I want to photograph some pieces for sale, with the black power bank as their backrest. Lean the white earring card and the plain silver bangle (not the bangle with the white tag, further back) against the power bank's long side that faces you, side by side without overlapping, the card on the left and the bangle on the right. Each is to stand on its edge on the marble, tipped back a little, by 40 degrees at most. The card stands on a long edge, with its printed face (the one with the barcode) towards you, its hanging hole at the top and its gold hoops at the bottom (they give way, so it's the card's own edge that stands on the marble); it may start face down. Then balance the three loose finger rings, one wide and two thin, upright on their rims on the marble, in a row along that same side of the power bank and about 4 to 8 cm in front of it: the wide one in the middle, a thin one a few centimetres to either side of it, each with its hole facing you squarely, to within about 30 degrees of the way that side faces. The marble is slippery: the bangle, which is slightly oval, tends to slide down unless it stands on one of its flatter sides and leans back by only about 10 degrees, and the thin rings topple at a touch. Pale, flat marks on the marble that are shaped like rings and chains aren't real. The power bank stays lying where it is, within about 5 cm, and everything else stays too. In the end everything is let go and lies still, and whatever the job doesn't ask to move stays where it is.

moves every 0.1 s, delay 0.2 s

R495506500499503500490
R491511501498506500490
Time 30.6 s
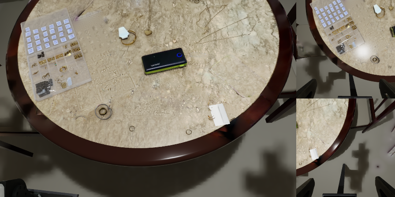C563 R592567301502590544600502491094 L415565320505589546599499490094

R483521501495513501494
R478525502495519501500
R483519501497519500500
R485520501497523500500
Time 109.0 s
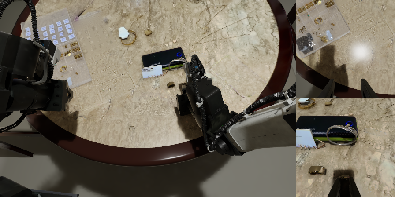C563 R521638332480552583597499523014 L440611313506588548599500489040

R499491504503501501500
R499493503
R498494502
R498495502
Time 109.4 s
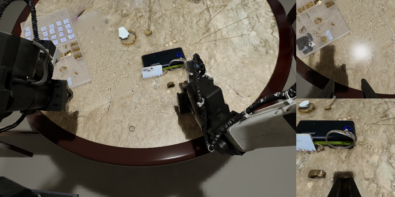C563 R521636333481550584597499522014 L440611313506588548599500489040

R498495502
R498495501
R498495501
R498496501
R498495502
R498496501
R498496501
R498496501
R499496502
R499497502
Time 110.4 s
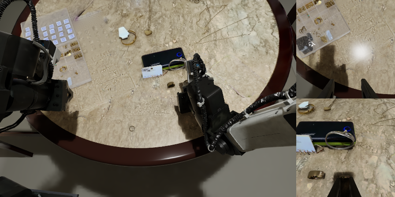C563 R521636333481550585598499522014 L440611313506588548599500489041

R499498501
hold
hold
hold
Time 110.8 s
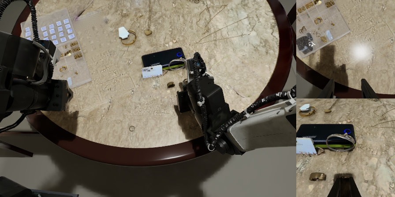C563 R521635333481549585598499522014 L440611313506588548599500489041

hold
R500504501
R500507502
R500508502
R500512501
R501515501
R501516501
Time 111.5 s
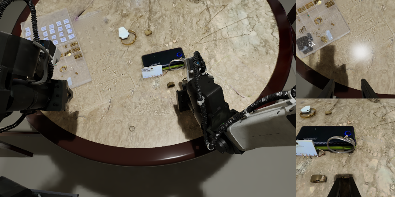C563 R520634334481548586598500522014 L440611313506588548599500489041

R502517500
R502516500
R502515500
R502515499
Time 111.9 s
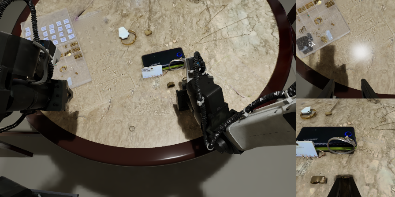C563 R520634334480547586598500522014 L440611313506588548599500489041

R502515499
R502513499
R501507499
R500502500
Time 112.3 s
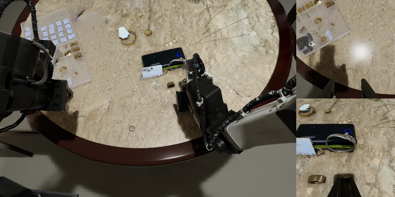C563 R521637334481549585598499522014 L440611313506588548599500489041

hold
hold
R499502499
R499502499
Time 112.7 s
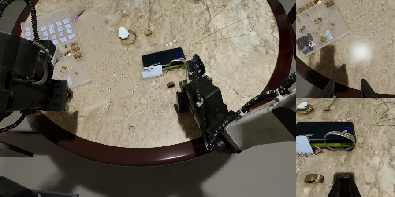C563 R521638334481548586598500521014 L440611313506588548599500489041

hold
hold
hold
R500501499500499500522
R500501499500499500522
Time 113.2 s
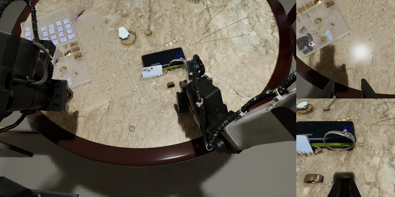C563 R521638334481549585598499521014 L440611313506588548599500489041

R500501499500500500512
R501501499
hold
hold
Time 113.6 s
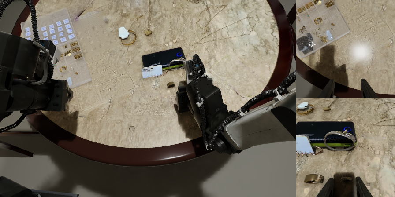C563 R521638334481548585598500522036 L440611313506588548599500489041

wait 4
R501497497 L505503498497499501495
R501493496 L510506496494498501495
R502485491 L521511491486497502500
R503477487 L528515485480496503500
R514470480497502499500 L530519480475494503500
R523468477494504499500 L527521476473493504500
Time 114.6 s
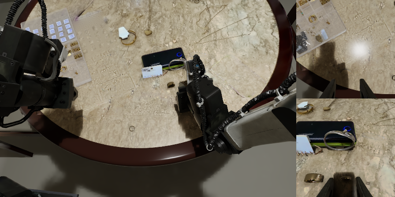C563 R521636333481549585598499522036 L446613314506591540599498489036

R522479479493504498500 L516517476478493504500
R528490476489506497500 L513514475480494503500
R537499473485507496500 L512513474480495503500
R545498468482509495500 L516514474479496503500
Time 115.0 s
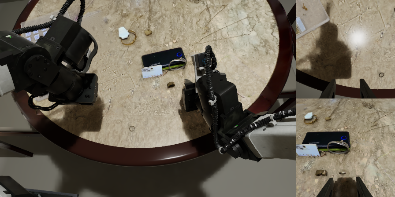C563 R525625329482549585598501521036 L455618312504597523600498494036

R536497473485507497500 L512513475482497504500
R534497471485507497500 L511512474481497504500
R536501468482507497500 L512511474480496504500
R541498465481508497500 L516513474478496504500
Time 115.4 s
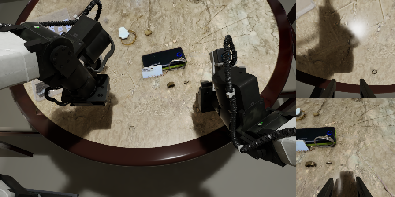C563 R535621324489558581599500513036 L461621310503599510600497498036

R534497471485507498500 L511512473480497504500
R532495470485506499500 L510511471480498504500
R533493470484506499500 L510510471479497504500
R537487469484507500500 L514512471477497504500
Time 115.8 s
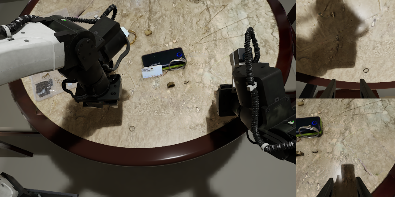C563 R546620317496569573600499506036 L467624309504600497600496501036

R528485475487506501500 L509510472479498505500
R526486474487505501500 L508510470479498505500
R525489473486505500500 L507507469479498505500
R526489473487505500500 L508507470480498505500
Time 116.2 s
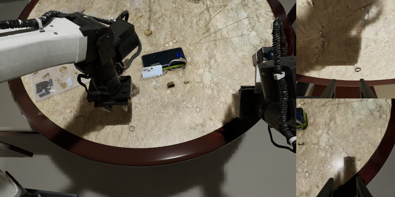C563 R557617312501576565600500499036 L473628307505599484600495504036

R523487475489504500500 L505507470480499506500
R518488477491502500500 L502505471482499506500
R512490481493500500500 L498503473484499506500
R509490483494500500500 L496502473485499506500
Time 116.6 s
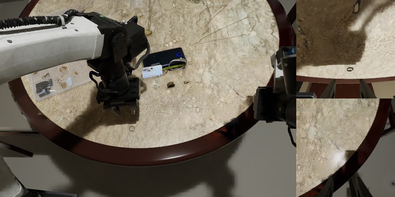C563 R565615307505583556600500492036 L478631306507596474600494506036

R508489485495500500500 L496501474486499506500
R508488487496500500500 L496502474486500507500
R509487488496500500500 L496502474486500507500
R508487488496500500500 L496502474486500507500
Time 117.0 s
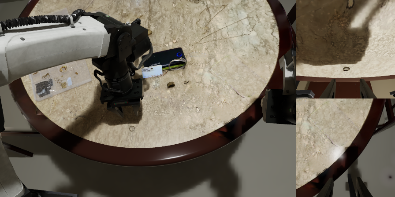C563 R568615304506585552600499490036 L480631305508595470600494507036

R508487488497500500500 L496501474487500507500
R506488488 L494501475487500507500
R504490489 L493500475488500507500
R502490491 L492500476489500507500
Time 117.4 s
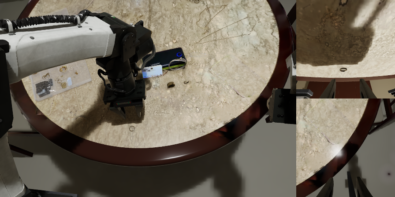C563 R570614303506587550599499489036 L481632305509594467600494507036

R501490492 L491499476489500507500
R501490493 L491499477489500507500
R501490493 L491500477490500507500
R501492495 L491499479491500507500
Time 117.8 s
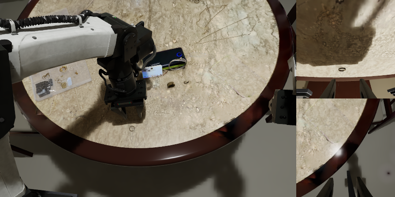C563 R570613302506587549599499490036 L481632304509593465600494508036

R501496496 L492498484493500506500
R500500497 L492498488494500504500
L494499493496500503500
L496499497
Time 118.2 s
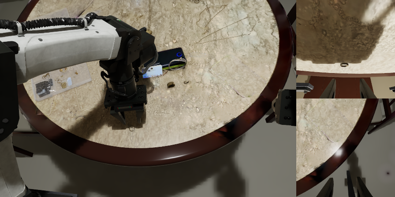C563 R571611301506587549599499490036 L480632299504591459600499508036

L498500499
hold
hold
hold
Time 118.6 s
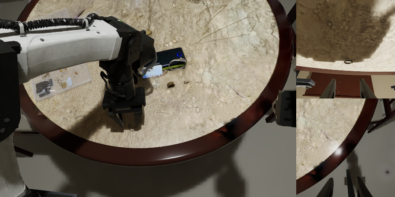C563 R571611301506587549599499490036 L479632298503590457600501508036

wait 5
L502507502501500499500
L503512502502500499500
L503513503
L503515502
L502516501
L501515501
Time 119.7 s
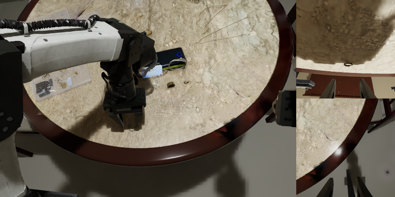C563 R571611301506587549599499490036 L479634298503590457600501508036

L502514501
L502513502
L502513501
L502513501
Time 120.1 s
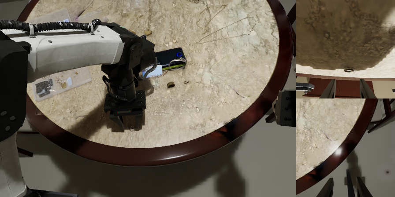C563 R571611301506587549599499490036 L479636298503590457600501508036

L501512501501500499500
L501510501
L501509500
L501507501
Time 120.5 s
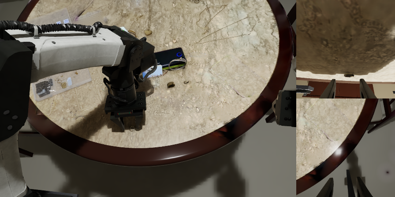C563 R571611301506587549599499490036 L479638298502590456600501508036

L501506501501500499495
L502506501501500499495
L502506501501500499494
L501505501501500499494
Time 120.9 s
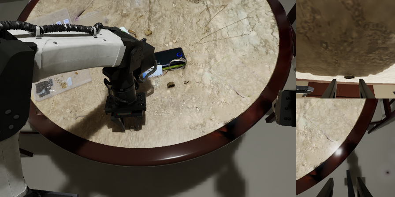C563 R571611301506587549599499490036 L479639298502590456600501508032

L501503500501500499494
L501502500501500500494
L500502500501500500494
L499501500501500501494
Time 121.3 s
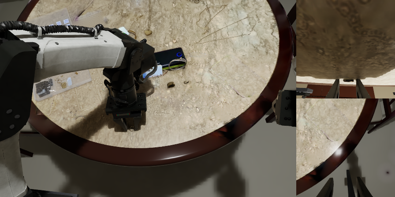C563 R571611301506587549599499490036 L480639298504590457600500508023

L498501500501500501494
L498501501501500501494
L498501501501500501494
L498501501501500501495
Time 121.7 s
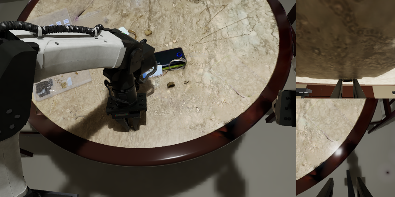C563 R571611301506587549599499490036 L480639298504590456600499508015

L498501501501500501495
L498501501502501501495
L498501501502501501507
L498501501
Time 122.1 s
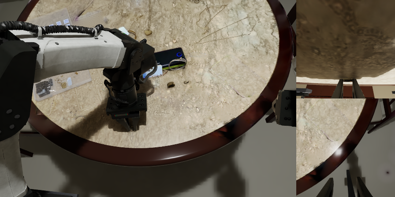C563 R571611301506587549599499490036 L480639298505590456600499508014

L498501501
L498501501
L498501501
L498501501
L498501501
L498501501
L498496501
L498491501
L498482501507500502500
L498473501513499502500
L500468503520498502500
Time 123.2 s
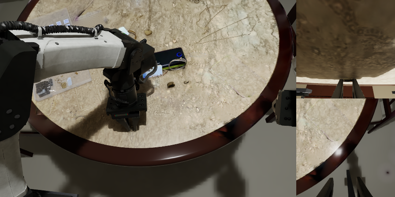C563 R571611301506587549599499490036 L480639298504590456600499509014

L503465508526498501500
L508471517530497501500
L510480523531496502500
L511485528531495503500
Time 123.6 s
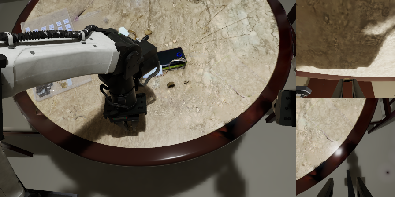C563 R571611301506587549599499490036 L480632296502596472600500508014

L512486531532495502500
L513483534534495501500
L515480535535495500500
L516478536535495500500
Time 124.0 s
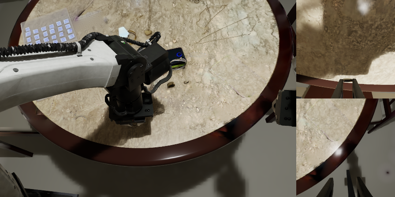C563 R571611301506587549599499490036 L483633300497600496599504510014

L516477537536495500500
L515477537536494500500
L515476537536494500500
L516475538536494500500
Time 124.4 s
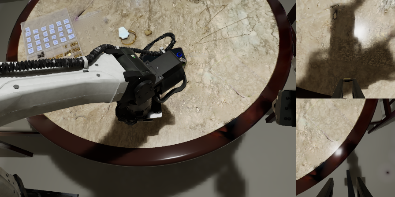C563 R571611301506587549599499490036 L487632306492597522599505511014

L516476538536494500500
L515478537536495501500
L514482536535495502500
L513483535535494503500
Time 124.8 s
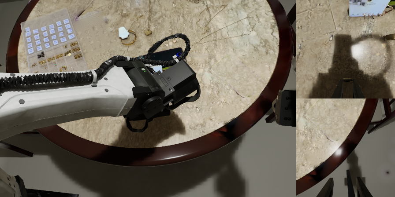C563 R571611301506587549599499490036 L492628313490587548599504514014

L514481535535494503500
L515478534535494502500
L516475534536495501500
L515473530532495500500
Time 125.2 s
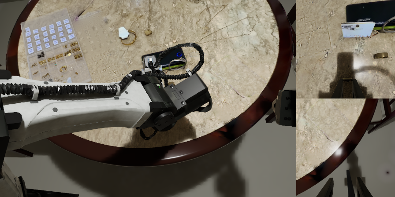C563 R571611301506587549599499490036 L494629320483571568598507517014

L513473526527496499500
L512484519521497498500
L512495515517498496500
L509505511513498497500
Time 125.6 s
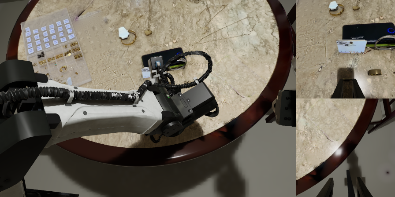C563 R571611301506587549599499490036 L497628326481556580598504520014

L505509507510499499500
L504502506509499499500
L504498506508499499500
L505496506508499499500
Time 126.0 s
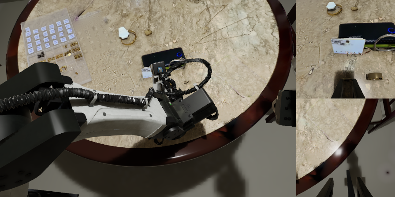C563 R571611301506587549599499490036 L498635327481553582598503521014

L504496506508499500500
L502497505508499501500
L502496505507499501500
L502494505507499501500
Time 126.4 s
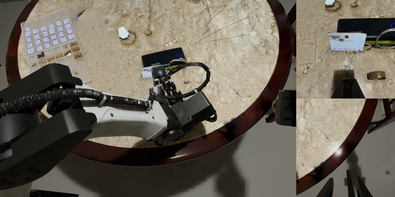C563 R571611301506587549599499490036 L498638327481553583598502521014

L502495504507499501500
L502497504506499501500
L501498503506499501500
L501499503505500501500
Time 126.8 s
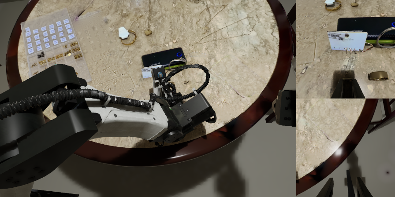C563 R571611301506587549599499490036 L498638328481551584598501521014

L500499502504500501500
L500499502503500502500
L500499502503500502500
L500499502503500502500
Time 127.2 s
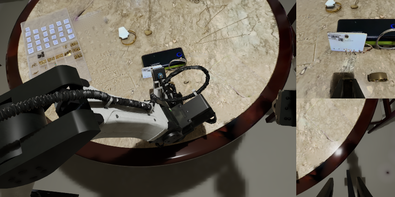C563 R571611301506587549599499490036 L498638328481550585598500522014

L500499502503500502500
hold
hold
hold
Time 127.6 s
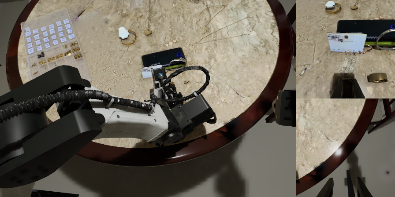C563 R571611301506587549599499490036 L499638328481548585598501522014

hold
hold
hold
L500499499500500500522
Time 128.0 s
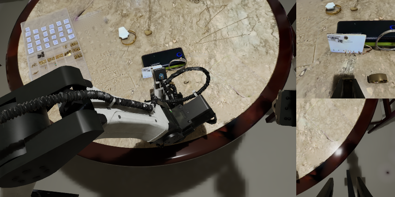C563 R571611301506587549599499490036 L499638328480548586598502521014

L500499499500500500522
L500499499500500500512
hold
hold
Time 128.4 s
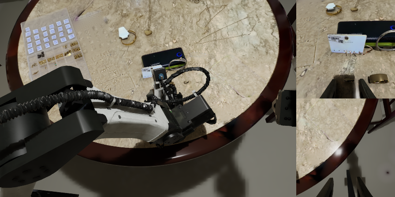C563 R571611301506587549599499490036 L498638328480547586598502522035

hold
L501497498
L501494496
L502486493
L502479491
L499469488
L498459486
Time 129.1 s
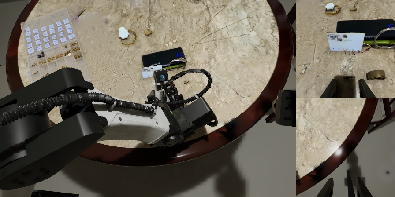C563 R571611301506587549599499490036 L499638327480547586598503521035

L491447483501498496500
L485439481502498494500
L473445483502497494500
L461457484501497497500
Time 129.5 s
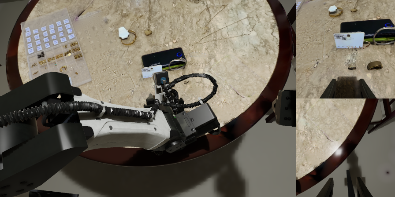C563 R571611301506587549599499490036 L498630321481548586598505519035

L460469489501497498500
L459475491501497498500
L459476493502498497500
L457476495502498496500
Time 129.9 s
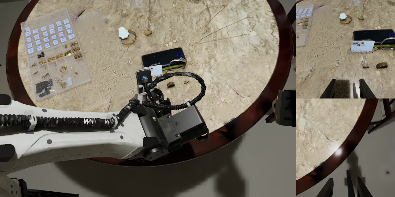C563 R571611301506587549599499490036 L487622315480548585598505520035

L460477496502498495500
L467478499502498495500
L472481501502498495500
L478483502502499495500
